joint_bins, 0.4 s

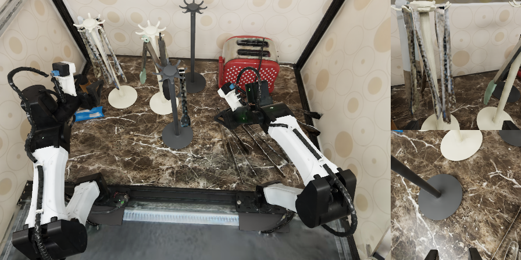R joints 18 69 56 -39 -29 -9, 269 -127 190, 34 64 -69, 67 -68 -30, 27. L joints 18 43 43 -9 32 5, 301 310 322, 96 -25 -14, -25 -97 1, 72. Camera -158 -40 862, 48 0 -88, 4 -100 2

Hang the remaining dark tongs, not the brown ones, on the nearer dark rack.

135 145 134 102 166 144 76 128 128 128 128 128 128 203
